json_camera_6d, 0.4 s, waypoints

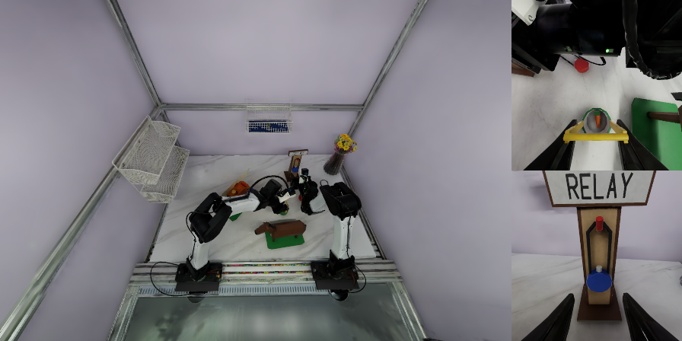R 251 23 1014, -15 -70 70, 99 -11 11, 63. L 155 179 894, 67 28 69, 31 74 -60, 53. Camera 892, 1 -63 -77
{"right": {"position": [0.251, 0.023, 1.014], "rotation": [0.002, -0.705, -0.709, 0.988, -0.106, 0.108], "gripper": 0.063}, "left": {"position": [0.155, 0.179, 0.894], "rotation": [0.677, -0.611, -0.410, 0.308, 0.741, -0.596], "gripper": 0.053}}

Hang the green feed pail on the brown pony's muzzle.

{"right": {"position": [0.251, 0.023, 1.014], "rotation": [0.001, -0.706, -0.708, 0.988, -0.107, 0.108], "gripper": 0.063}, "left": {"position": [0.145, 0.157, 0.857], "rotation": [0.676, -0.605, -0.420, 0.299, 0.746, -0.595], "gripper": 0.011}}
